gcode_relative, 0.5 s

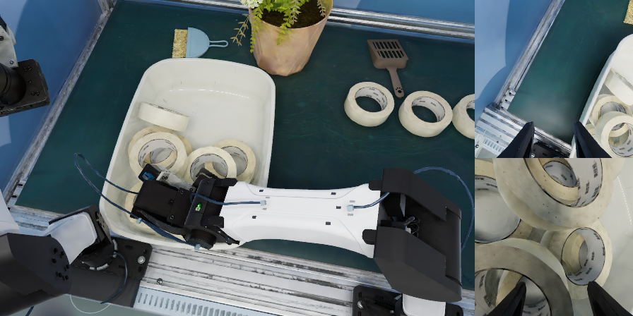R 132 123 101, 57 22 -79, 79 -42 45, 61. L 189 420 262, 43 23 -87, 49 -87 1, 42. Camera -117 -1 746, 47 9 -88, 19 -98 0

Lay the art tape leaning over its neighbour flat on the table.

T1 G91 G1 X0.6 Y1.5 Z5.6 A0.2 B0.1 C0.1 S0.0
T2 G91 G1 X0.0 Y0.0 Z0.0 A0.0 B0.0 C0.0 S41.9
